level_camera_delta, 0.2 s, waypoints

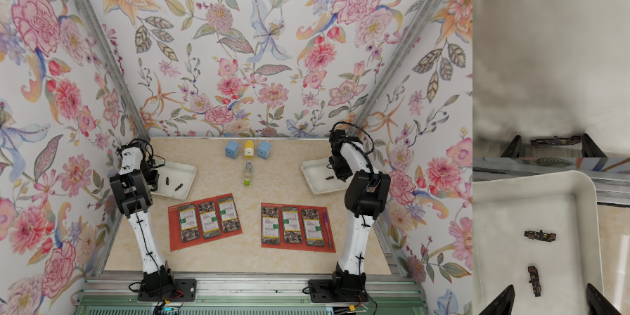R 501 834 578, 41 91 5, 11 0 -99, 61. L -404 897 532, 1 99 -13, 100 0 3, 55. Camera 913, 1 78 63, 100 -1 0

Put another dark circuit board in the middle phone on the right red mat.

R526511512497513497501 L502504498499500498499
